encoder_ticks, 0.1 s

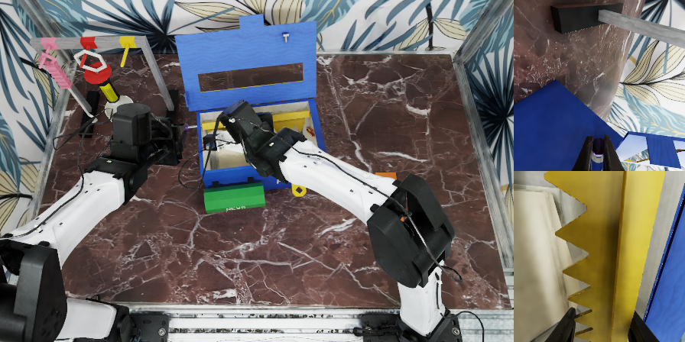R joints 45 118 91 -25 28 -62, 430 15 130, 71 6 -70, 70 9 71, 49. L joints -12 89 51 1 9 -103, 421 186 141, 72 -32 -61, 66 8 74, 12. Camera 3 1 867, 40 2 -92, 0 -100 -2
2555,3389,3088,1768,2365,1343,49,1912,3060,2630,2055,2150,878,12

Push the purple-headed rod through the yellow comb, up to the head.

2555,3390,3089,1768,2365,1344,6,1911,3060,2632,2058,2155,878,0
